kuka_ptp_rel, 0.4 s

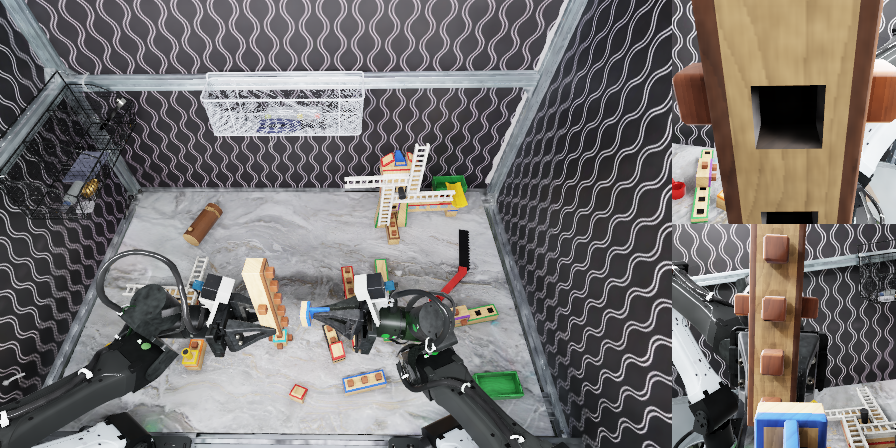R joints 22 56 23 55 -64 26, 177 -73 310, 4 99 16, 99 -2 -14, 5. L joints -28 62 30 39 58 -14, 166 16 299, -4 -100 7, -98 5 17, 32. Camera -101 -108 914, 62 1 -79, 1 -100 -1

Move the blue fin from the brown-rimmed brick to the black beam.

R: PTP_REL {A1 0.05, A2 0.11, A3 0.16, A4 -0.14, A5 0.08, A6 -0.06}
R: GRIP(0.0)
L: PTP_REL {A1 -0.09, A2 1.54, A3 -2.18, A4 7.64, A5 -0.28, A6 -2.85}
L: GRIP(0.0)
